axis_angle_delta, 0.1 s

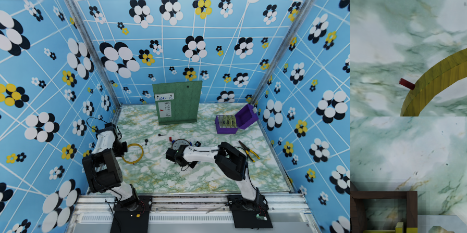R 248 -34 25, 45 -39 -81, -65 -76 0, 15. L 245 404 76, -1 1 -100, 29 -96 -1, 9. Camera -129 66 893, 64 1 -77, 0 -100 -2

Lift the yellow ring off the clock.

right position: 0.0 0.0 0.0; gripper: 0.0
left position: -0.9 3.0 -2.3; rotation: -0.02 -0.18 -0.98 2.7; gripper: 0.0
